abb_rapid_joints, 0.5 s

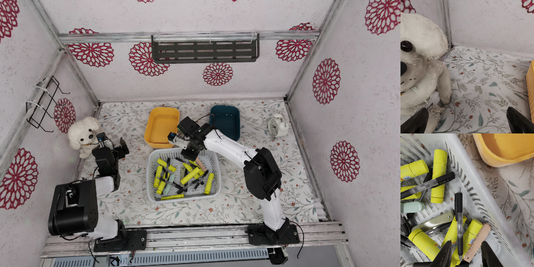R joints 44 118 100 -51 -7 -19, 335 35 112, 17 31 -94, 89 -46 1, 34. L joints 7 87 26 45 -9 -4, 395 383 130, 91 27 -30, 29 -96 1, 92. Camera -113 1 951, 55 -3 -83, -4 -100 1
T_ROB_R: MoveAbsJ [43.8,117.7,99.8,-50.9,-7.0,-18.6], vmax, fine, tool0;
T_ROB_R: g_MoveTo 34.4;
T_ROB_L: MoveAbsJ [7.1,87.3,25.9,45.4,-9.1,-3.7], vmax, fine, tool0;
T_ROB_L: g_MoveTo 92.0;

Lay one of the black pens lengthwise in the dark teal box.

T_ROB_R: MoveAbsJ [44.2,118.6,100.6,-51.6,-7.8,-18.9], vmax, fine, tool0;
T_ROB_R: g_MoveTo 32.8;
